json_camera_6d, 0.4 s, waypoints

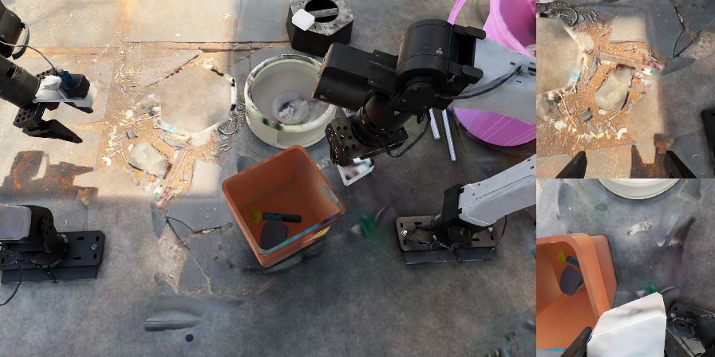R 135 -43 634, -13 31 94, 92 -31 23, 53. L -345 -101 707, 50 41 77, -12 91 -40, 63. Camera 781, 1 -40 -92
{"right": {"position": [0.135, -0.043, 0.634], "rotation": [-0.360, -0.899, 0.251, 0.924, -0.306, 0.229], "gripper": 0.053}, "left": {"position": [-0.345, -0.101, 0.707], "rotation": [0.858, -0.107, -0.503, -0.123, 0.907, -0.402], "gripper": 0.063}}

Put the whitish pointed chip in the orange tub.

{"right": {"position": [0.048, -0.037, 0.601], "rotation": [-0.378, -0.923, -0.075, 0.901, -0.385, 0.198], "gripper": 0.012}, "left": {"position": [-0.344, -0.101, 0.706], "rotation": [0.857, -0.107, -0.503, -0.123, 0.908, -0.402], "gripper": 0.062}}
